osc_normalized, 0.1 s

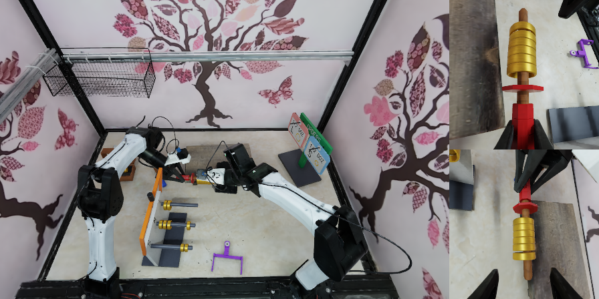R 330 -33 181, 42 54 -73, 89 -8 45, 56. L 370 101 133, -23 -70 -68, -97 13 20, 20. Camera -124 -51 889, 64 -2 -77, -2 -100 0

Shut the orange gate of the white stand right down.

[-0.033, 0.084, 0.102, 0.066, 0.039, -0.038, 0.04, 0.000, 0.000, 0.000, 0.000, 0.000, 0.000, 1.00]
